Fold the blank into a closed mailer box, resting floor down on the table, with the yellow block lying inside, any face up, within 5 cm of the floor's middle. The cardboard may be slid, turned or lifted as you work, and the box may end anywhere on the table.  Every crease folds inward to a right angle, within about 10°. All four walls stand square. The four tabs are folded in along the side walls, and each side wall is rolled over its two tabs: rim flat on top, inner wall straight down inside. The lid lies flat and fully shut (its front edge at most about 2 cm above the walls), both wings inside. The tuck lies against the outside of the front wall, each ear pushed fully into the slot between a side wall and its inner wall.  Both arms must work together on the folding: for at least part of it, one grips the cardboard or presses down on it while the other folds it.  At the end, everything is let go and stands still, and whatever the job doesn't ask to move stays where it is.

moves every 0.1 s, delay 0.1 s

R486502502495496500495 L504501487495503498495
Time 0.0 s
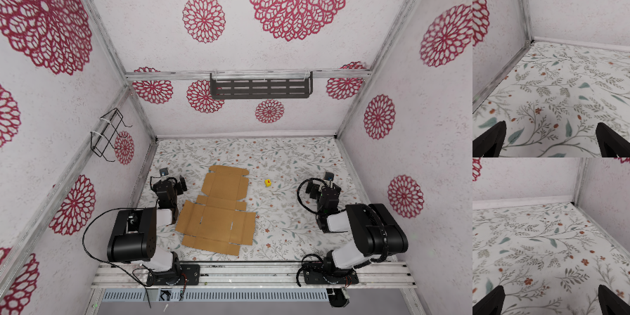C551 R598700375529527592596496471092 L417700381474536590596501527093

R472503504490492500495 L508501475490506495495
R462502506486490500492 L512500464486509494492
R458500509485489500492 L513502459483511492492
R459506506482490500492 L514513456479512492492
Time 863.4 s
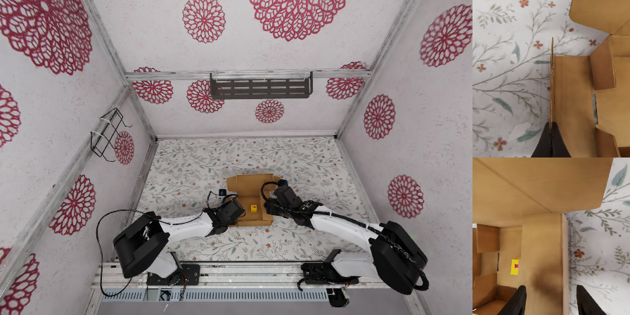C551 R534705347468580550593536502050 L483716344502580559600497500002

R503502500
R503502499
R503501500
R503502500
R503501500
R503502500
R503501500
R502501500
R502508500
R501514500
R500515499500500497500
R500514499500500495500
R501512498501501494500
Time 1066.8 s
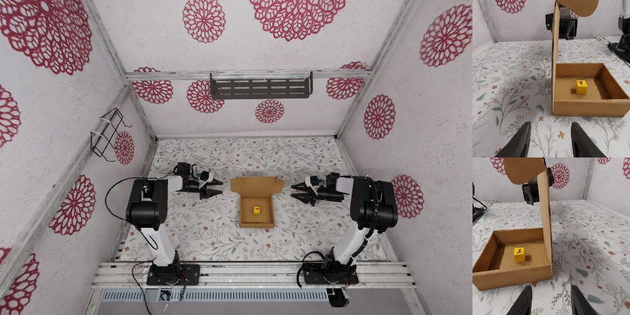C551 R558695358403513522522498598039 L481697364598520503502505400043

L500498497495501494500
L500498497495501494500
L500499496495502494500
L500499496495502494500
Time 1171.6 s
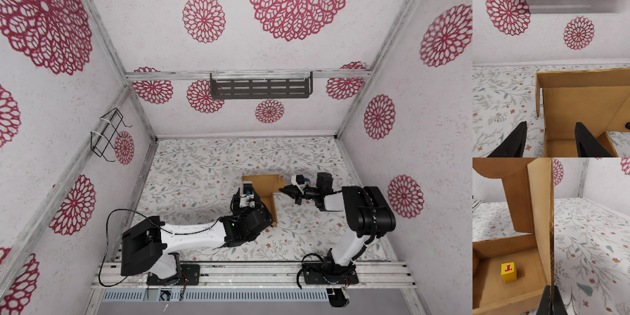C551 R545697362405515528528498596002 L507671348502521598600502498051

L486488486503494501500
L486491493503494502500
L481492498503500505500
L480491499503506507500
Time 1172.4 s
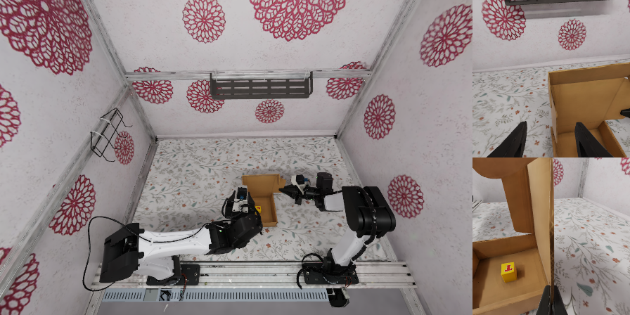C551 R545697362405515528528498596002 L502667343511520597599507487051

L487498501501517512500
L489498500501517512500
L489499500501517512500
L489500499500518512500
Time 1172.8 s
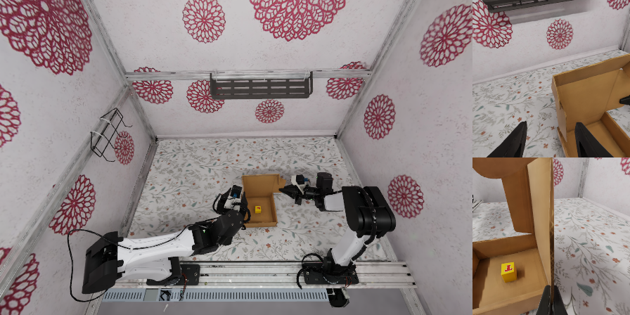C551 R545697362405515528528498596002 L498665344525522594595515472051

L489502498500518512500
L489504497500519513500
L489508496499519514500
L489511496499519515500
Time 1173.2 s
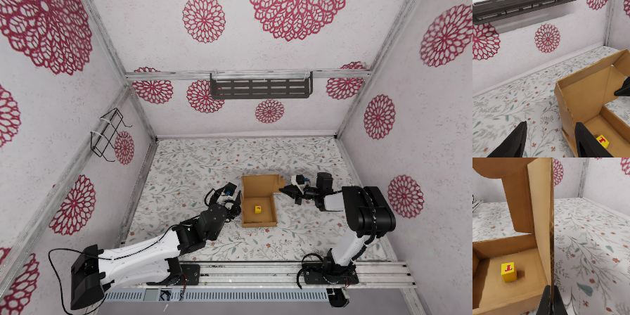C551 R545697362405515528528498596002 L494662345538522590588521457051

L490512495498520515500
L491513494498520515500
L494516498496521512495
L497518502494522509495
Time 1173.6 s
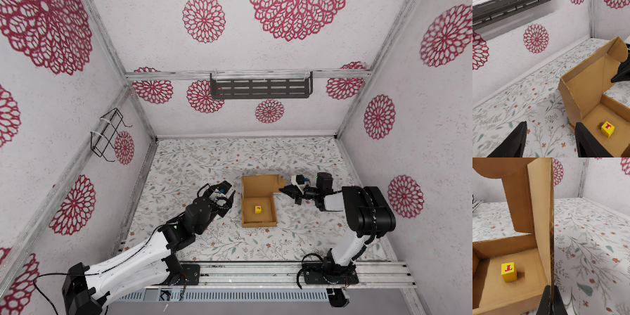C551 R545697362405515528528498596002 L490662346549526583578529444050

L500518505492522507491
L503514505491523505491
L506509504492524503491
L506503504493524501491
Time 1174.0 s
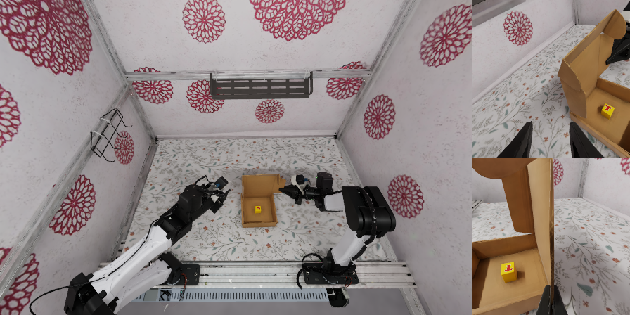C551 R545697362405515528528498596002 L487668350559537571566529430039

L505503503494525500493
L505503503493525500500
L504504503493524500500
L504503503493524500500
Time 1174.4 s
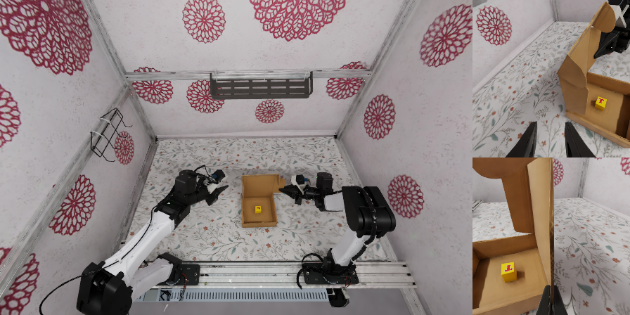C551 R545697362405515528528498596002 L487670355571543556551522417031

L505504502494523500495
L506505502493523500495
L507506502493522500491
L506506503492522500491
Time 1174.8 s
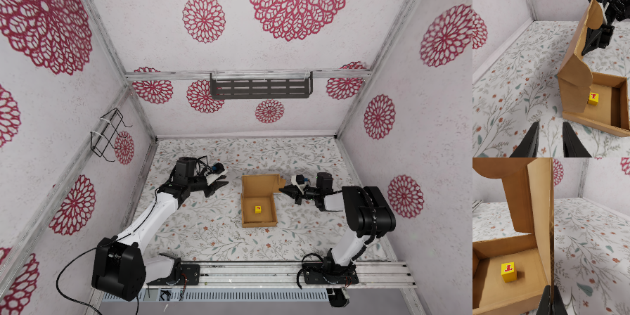C551 R545697362405515528528498596002 L488672360580547537534516407025

L505507502492521500491
L504507501491521500491
L502506495492516500492
L501505493492514500494
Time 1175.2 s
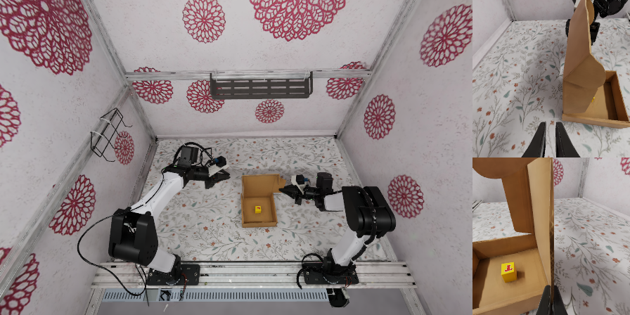C551 R545697362405515528528498596002 L490674366585550519515511402011

L500505492492513500495
L500503496492513499495
L499504494493509499500
L498505492492508499500
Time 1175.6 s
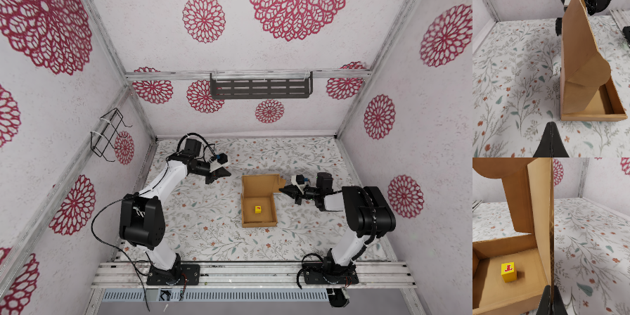C551 R545697362405515528528498596002 L491675368586551507503508400000

L499503492492509499500
L500502497492510499500
L499504497491510499500
L498504492491507499500
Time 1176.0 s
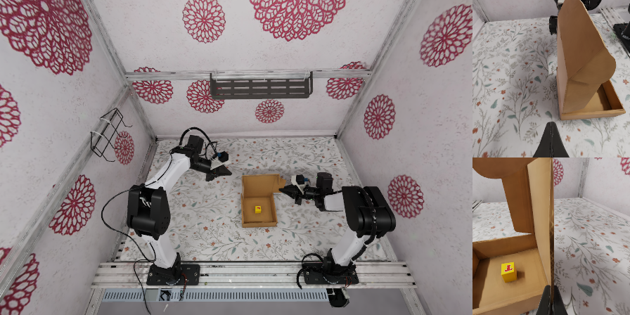C551 R545697362405515528528498596002 L492676369585552499495506400000

L497501489492504499500
L497499488493502499500
L497497490494501498500
L497497492495501498500
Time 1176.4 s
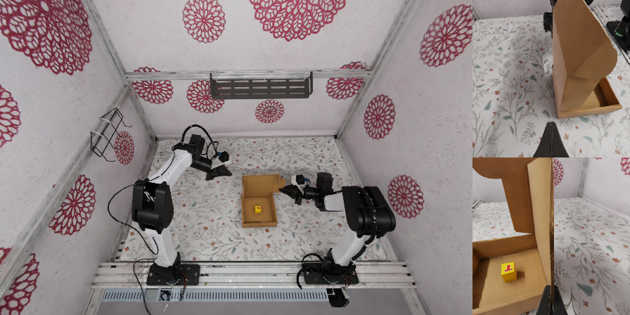C551 R545697362405515528528498596002 L492677369585553494491504401000

L498497493495500498500
L498497493494500498500
L498497493494500498500
L498497493494500498500
L498497494495500498500
L498497494495500498500
L498497494495500498500
L498497494495500498500
L498497494495500498500
L498497494495500498500
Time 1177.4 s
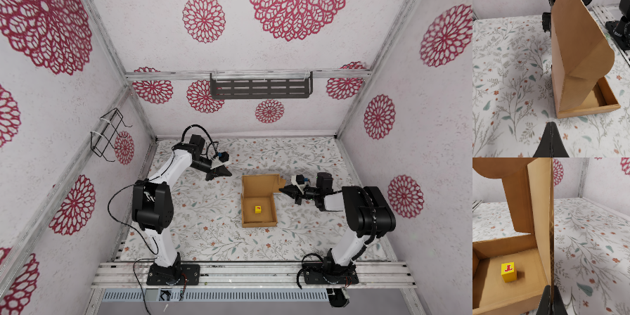C551 R545697362405515528528498596002 L492677368585553493490503401000

L498497495495500498500
L498498496497500499500
L499499497
L500501498
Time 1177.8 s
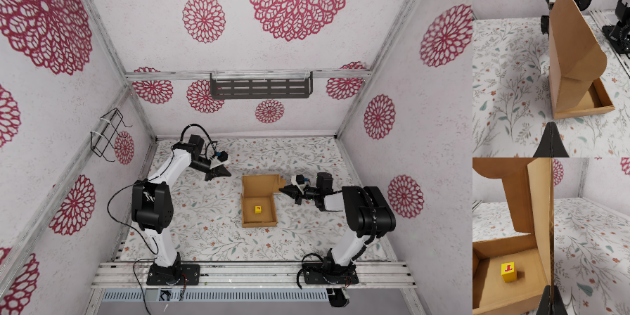C551 R545697362405515528528498596002 L491676367585551492490500400000

hold
hold
L513501500
L526500501
L537500502499499500500
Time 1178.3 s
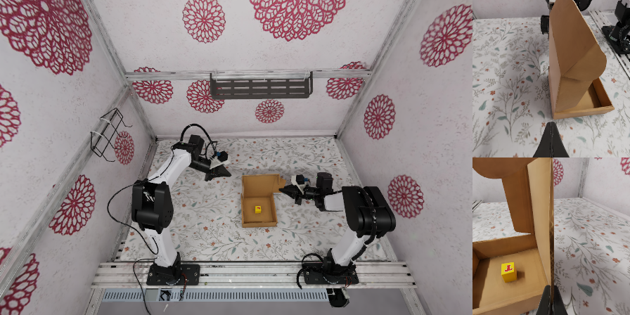C551 R545697362405515528528498596002 L492676368585551492491500400000

L544501502
L537502503
L528504505499497501500
L521507506499496502500
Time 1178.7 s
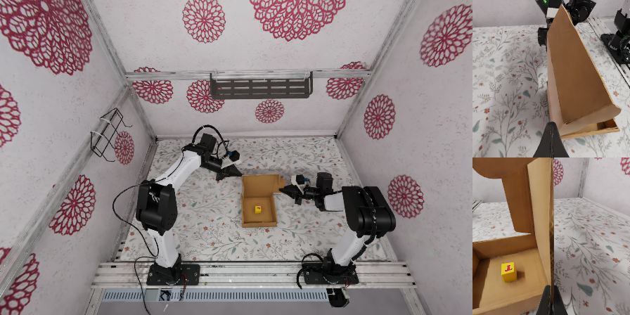C551 R545697362405515528528498596002 L504675366586549490488500401000

L520508505499496502500
L515509503500497503500
L511510500500498503500
L506511499500498503500
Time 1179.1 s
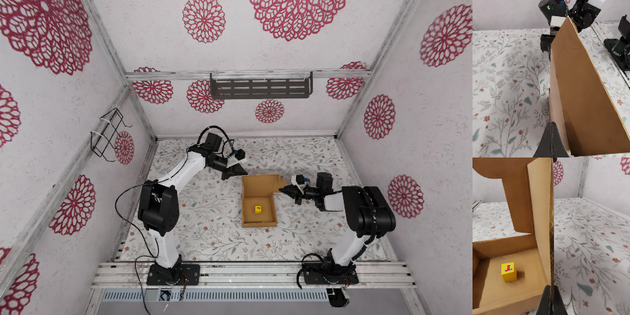C551 R545697362405515528528498596002 L509674367587549491490499401000

L503511498500498503500
L503510498500498503500
L503508498501498503500
L503506499501498503500
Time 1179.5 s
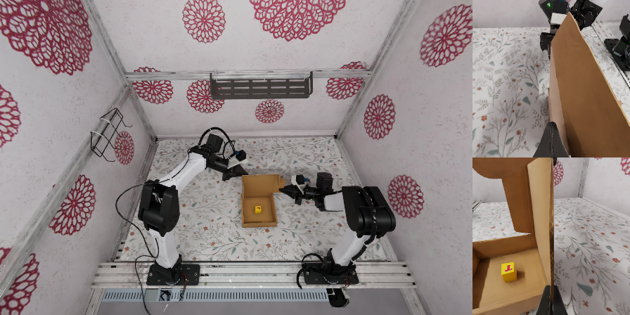C551 R545697362405515528528498596002 L510675367587549491491498400000

L502505499501499503500
R499500499499507500500 L502504499
R499500497499514501500 L502504499
R498499496500519501500 L502504499
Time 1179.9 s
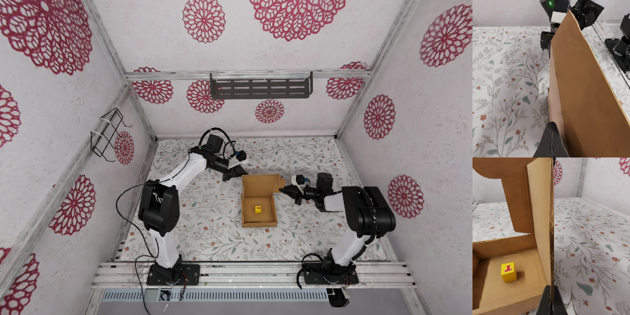C551 R545697362406515530530498595002 L510676367586549491491497400000

R498499497499522501500 L502503499
R498499500498524501500 L502503499
R499499501498525501500 L502503499
R500499502498526501500 L502502499
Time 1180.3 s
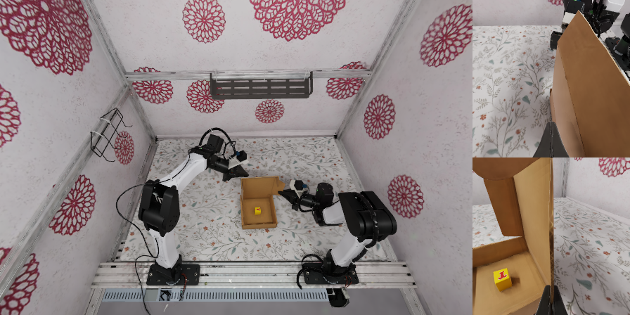C551 R544697359412515546546497589002 L510676367586550491491498400000

R502499503498527501500 L502502499
R503499504498528501500 L502502499
R505500505499529502500 L502502499
R506500506499529501500 L501502499
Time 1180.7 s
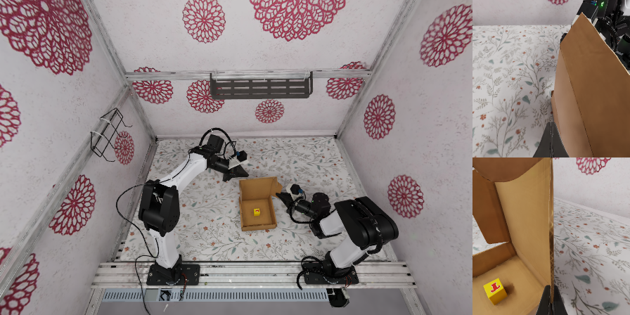C551 R541697357423515562563498578002 L510676367586550491491498400000

R508500507500530501500 L501502499
R509500507499531501500
R511500507500531501500
R513500507500532501500
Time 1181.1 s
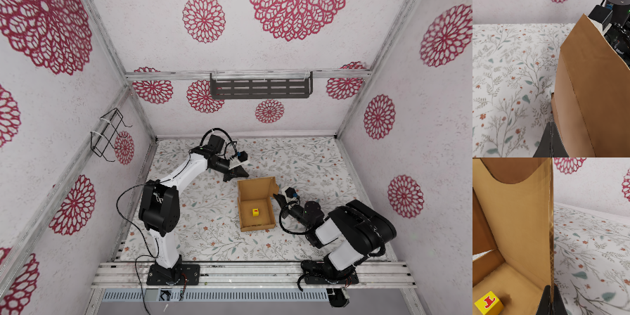C551 R538697356438515577577498563002 L510677366585551491491498400000

R514500506500532501500
R514500506500532500500
R515500507500532500500 L500498500
R514500508500533500500 L500497500
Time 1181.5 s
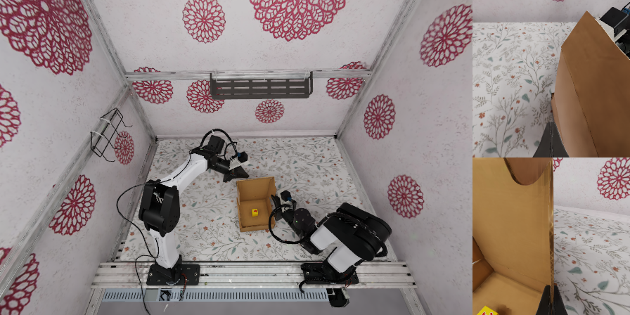C551 R536697355455515588589499545002 L510678366585552491492498400000

R514500508500533500500 L500497500
R515500508501533500500 L500497500
R515500507501533499500 L500497500
R516500506501533499500 L500497499
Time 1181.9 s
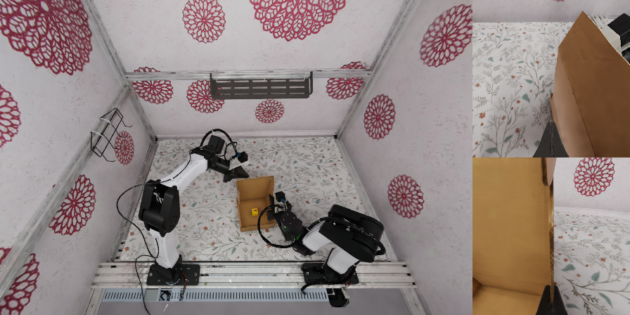C551 R534697355476515596597499524002 L510678366585552492492498400000

R515500505501533499500 L500497500
R517500503501526499500 L500497499
R518500502501519499500 L500497499
R519500501501513498500 L500497499
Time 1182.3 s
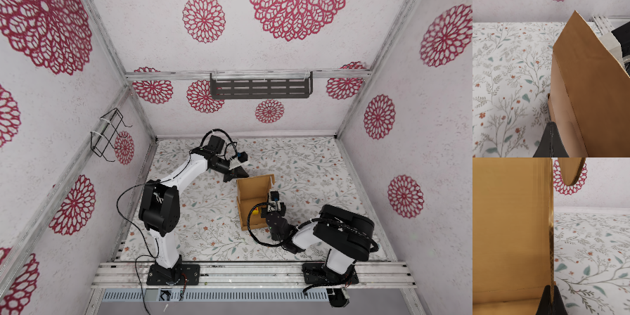C551 R533697357497515599600500503002 L510678366585552492492498400000

R516500500501510498500 L500497499
R513500500501508498500 L500497500
R511500500501507498500 L500498500
R511500500501507498500
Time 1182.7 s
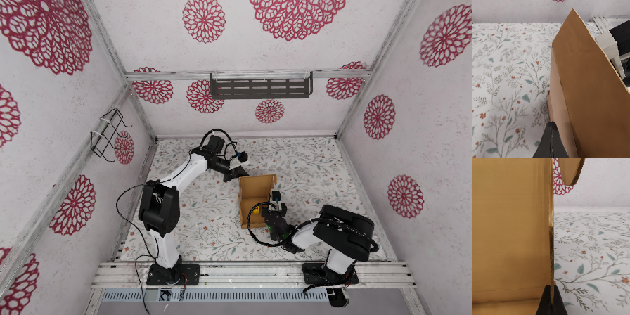C551 R535697357501515599600500499002 L510677366585552492492498400000

R510500500501506498500
R510500500501506498500
R510500500501506498500
R510500500501506498500
R510500500501506498500
R510500500501506498500
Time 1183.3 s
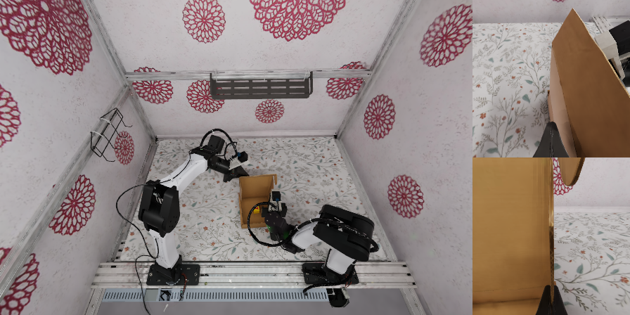C551 R535697357502515599600500498002 L510677366585552492492498400000

R508500500501505498500
R506500500501504498500
R504500500
R502500500
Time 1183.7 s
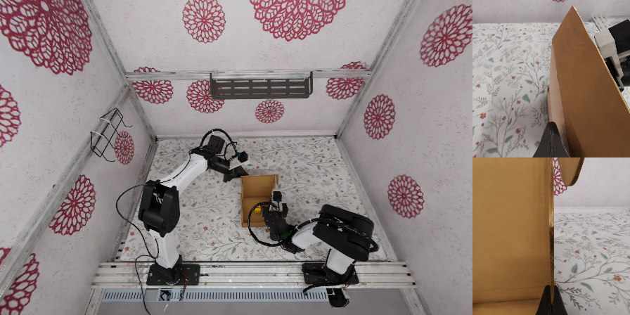C551 R537697357506514599600499494002 L510677366585552492492498400000

hold
hold
hold
hold
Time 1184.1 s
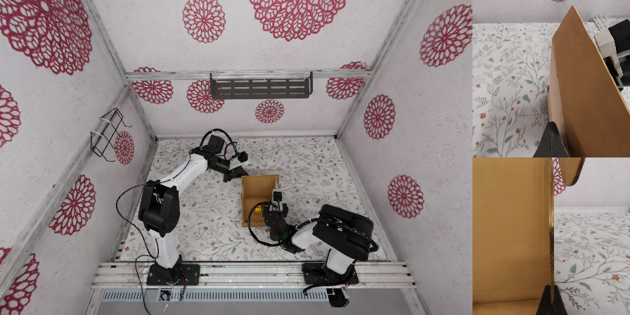C551 R537697357507514599600500493002 L510677366585552492492498400000

R500499500500500499540
R500500500500500499540
R499500500500499500529
R498500500500499500507
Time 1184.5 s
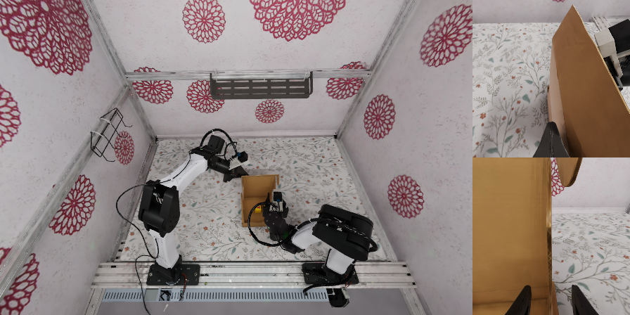C551 R538697357508514599600499492042 L510677366585552492492498400000

R497500500
R497500500500498501500
R496498494
R496497488
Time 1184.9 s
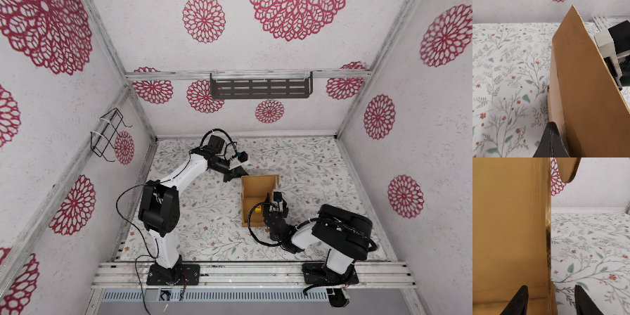C551 R538697357508514599600498492047 L510677366585552492492498400000

R496496483
R500495481
R503495481
R504497481
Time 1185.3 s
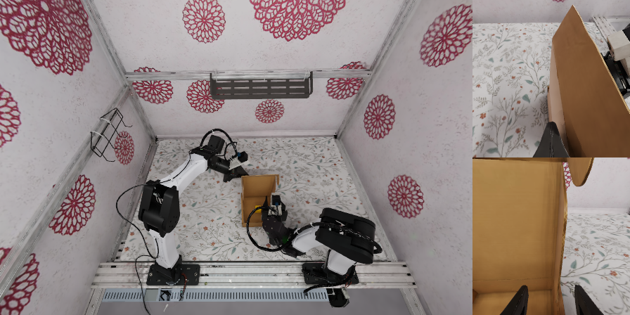C551 R536696352506513599600498494047 L510677366585552492492498400000

R504498481
R505499481
R506500487
R507502492
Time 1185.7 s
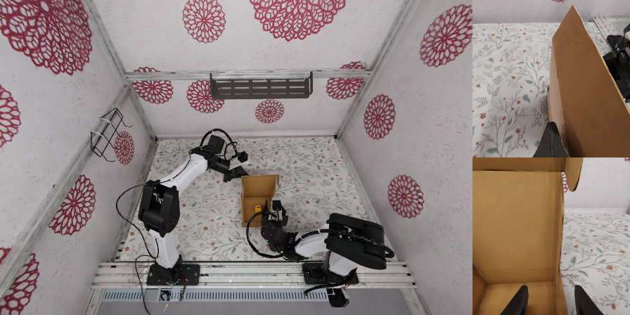C551 R535695346505513599600499495047 L510677366585552492492498400000

R511503496498495499500
R514502496497488499500
R515499497496482499500
R509495499496479500500
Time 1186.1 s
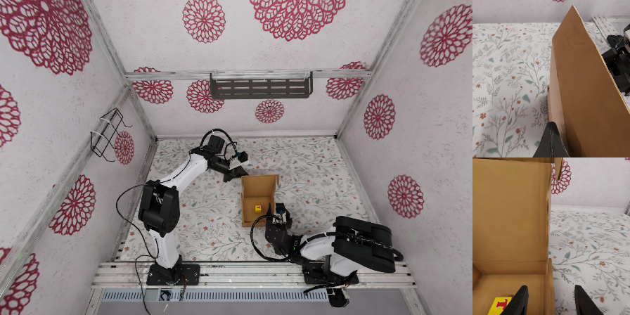C551 R540697344503515599600495498047 L510677366585552492492498400000

R504495499497476500500
R501498497496474499500
R500500495496472498500
R499500494496471497500
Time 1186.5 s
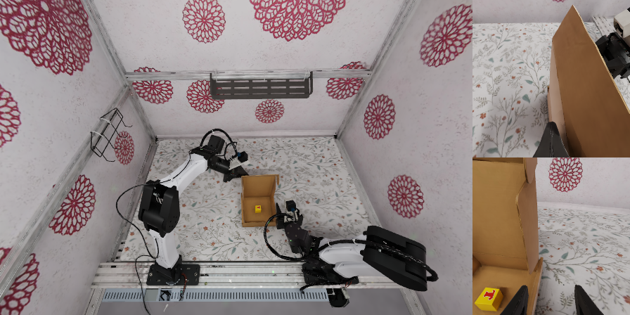C551 R546695345487518598599496514047 L510677366585552492492498400000

R499505491495470495500
R498511489494469492500
R497518486493468491500
R497524484491467490500
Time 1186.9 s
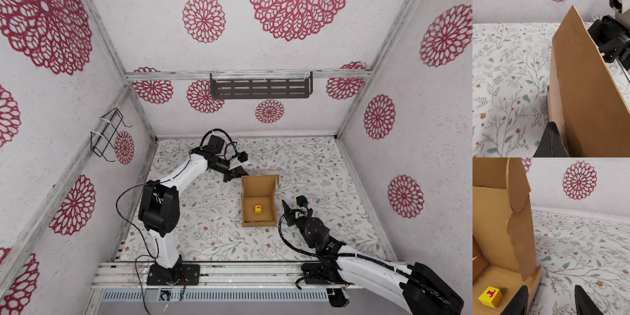C551 R552689346471516594595497530047 L510677366585552492492498400000

R495527481490466490500
R493522479491465493500
R487515482493464495495
R484508486495464497495
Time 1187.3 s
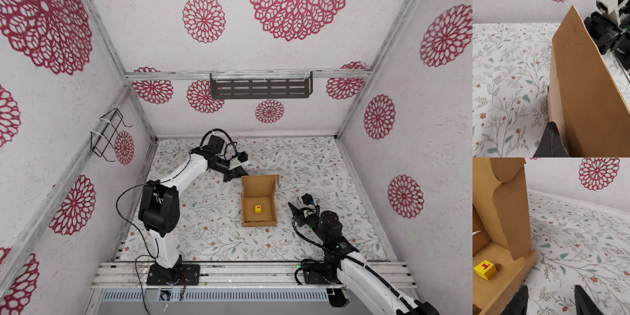C551 R558695346457527586588491547046 L510677366585552492492498400000

R481498491497464499491
R482489494501465500491
R485484495504466501491
R487485495504468501491
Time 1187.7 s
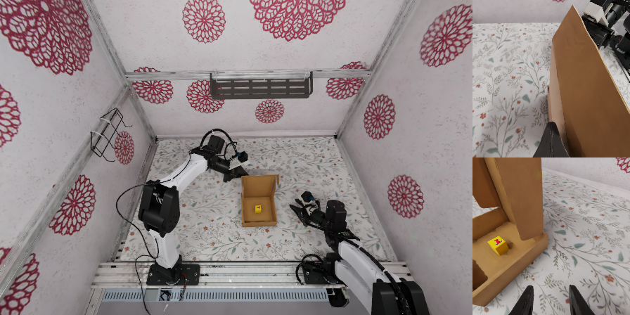C551 R558699347439538570574494567035 L510677366585552492492498400000

R490488495503469501491
R491490494501470501491
R493491493501471502491
R495492492500472503491
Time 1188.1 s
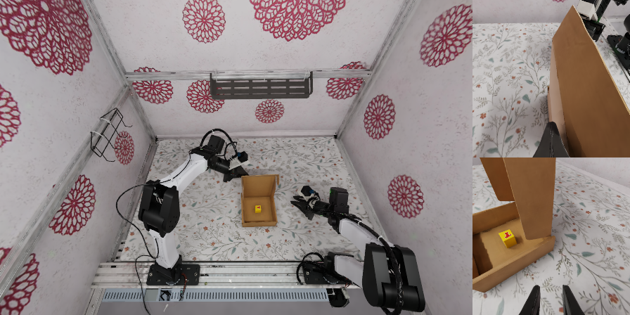C551 R558699350427542553556493583022 L510677366585552492492498400000

R496494490498473503491
R496494488497473504492
R496492487497474504494
R497492486496475505495
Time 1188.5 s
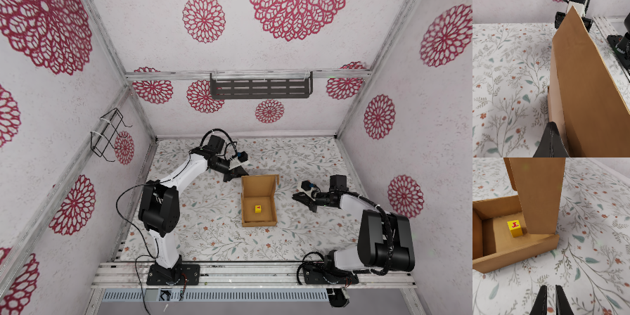C551 R560700354419548533534493594008 L510677366585552492492498400000

R495490484496483507495
R496489484496485508500
R496488486495486507500
R498487492495488507500
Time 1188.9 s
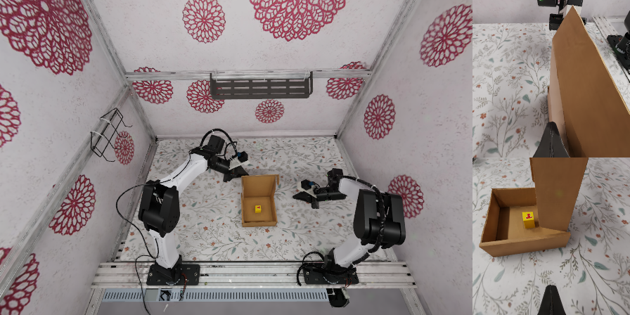C551 R560701353415550516515493599000 L510677366585552492492498400000

R499488493494488506500
R500489491493487505500
R500490492493489504500
R499490489493493505500
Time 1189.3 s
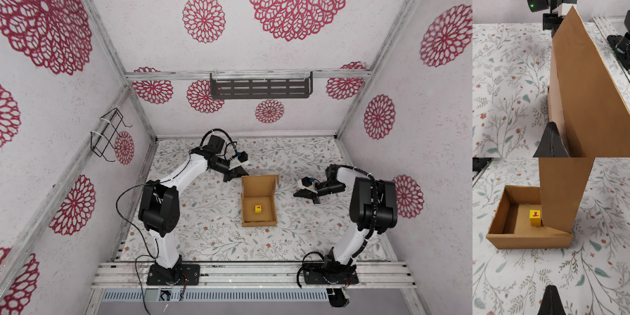C551 R562700356414551504501494600000 L510677366585552492492498400000

R497489486493497505500
R496488487493499506500
R496489491494501506500
R496489493494502506500
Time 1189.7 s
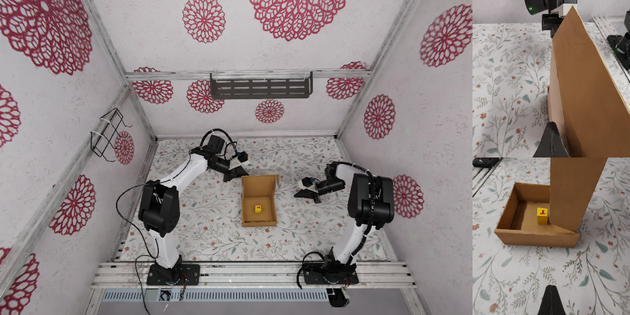C551 R562700354414551498495494600000 L510677366585552492492498400000

R496490494494502506500
R496490494493502506500
R496490494493502506500
R496490494493502506500
R496490494494503506500
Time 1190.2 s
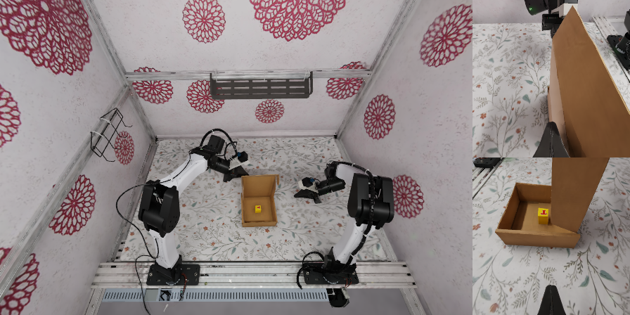C551 R562700354414551498494495600000 L510677366585552492492498400000

R496489494494503506500
R496489494494503506500
R496489494494503506500
R496489494494503506500
R496489494494503506500
R496490495494503505500
R497491496496502505500
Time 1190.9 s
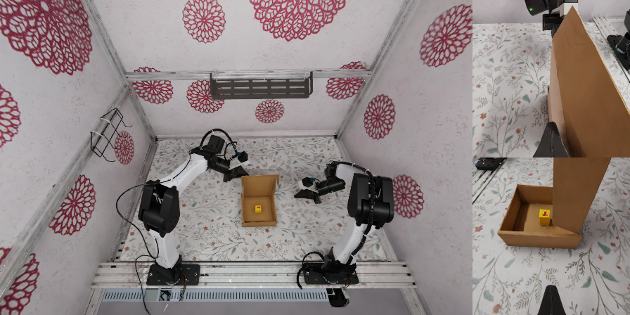C551 R562700353414550497494497600000 L510677366585552492492498400000

R498493498497502504500
R498494499498502503500
R499495500499502503500
R499495500499502503500
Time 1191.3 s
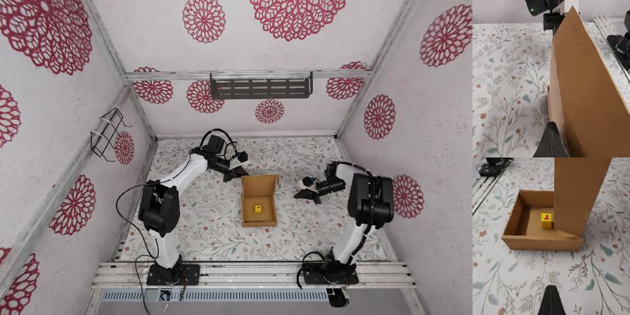C551 R561699353413549496495499600000 L510677366585552492492498400000

R499496500 L500500495
R499496500 L500501489
R499496500 L500502485
R499496500 L500506481
R499496500 L500510480
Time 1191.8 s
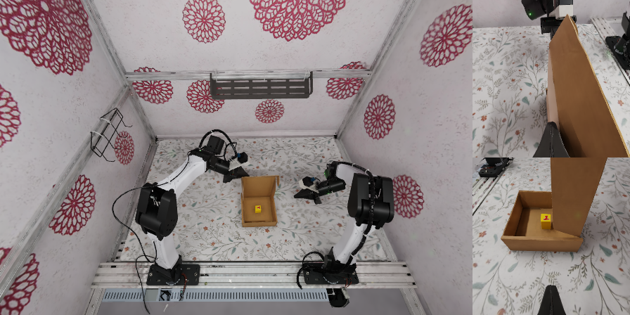C551 R561699353413548497495499600000 L510675364586551493491501400000

R499496500 L501513479497499501500
R499497499 L501514479498498501500
R499498499 L501514479
L501514480
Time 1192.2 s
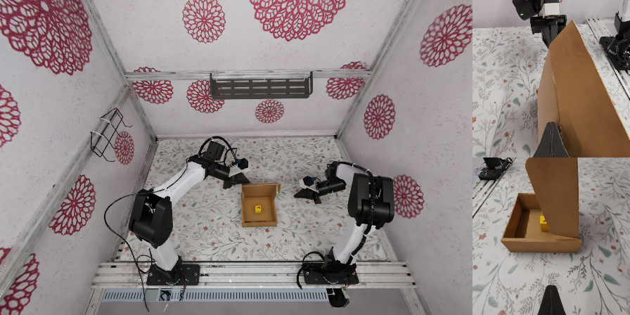C551 R561698353412547497496499600000 L511676357586550492491500400000

L501514481
L501516482
L500518482
L500520482
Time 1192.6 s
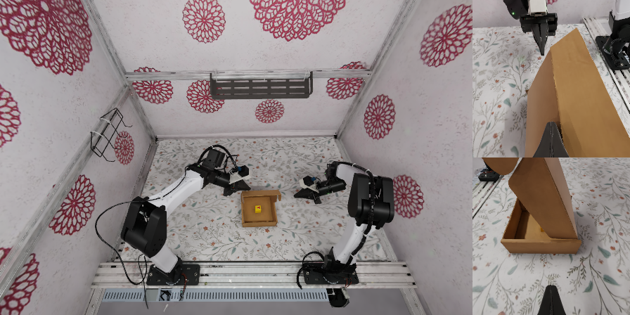C551 R561698353411546497497499600000 L511677350586550493491501400000

L500521483
L501521484
L501521485
L501522485
